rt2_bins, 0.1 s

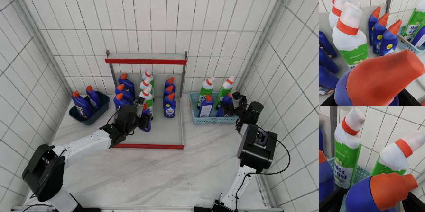R 551 -437 176, 94 34 -10, 35 -89 30, 86. L 420 24 213, 82 -38 -43, -42 -91 0, 67. Camera -116 -57 900, 65 1 -76, 1 -100 0

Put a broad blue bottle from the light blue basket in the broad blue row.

0 128 128 128 128 128 128 37 131 117 127 128 127 134 182
